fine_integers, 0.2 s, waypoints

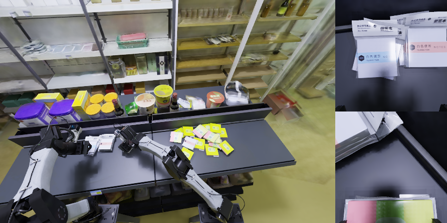R 379 233 24, 31 56 -77, 87 -50 -1, 76. L 291 426 159, 48 0 -88, 1 -100 1, 90. Camera -48 -52 854, 65 0 -76, -1 -100 -1
37924,23317,2420,-23118,-13341,-8261,7579,29146,42563,15918,30398,145,7795,8986

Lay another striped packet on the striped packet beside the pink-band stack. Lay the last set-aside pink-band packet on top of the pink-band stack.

37941,23349,2393,-23202,-13293,-8312,3464,29181,42683,16022,30402,83,7819,9014
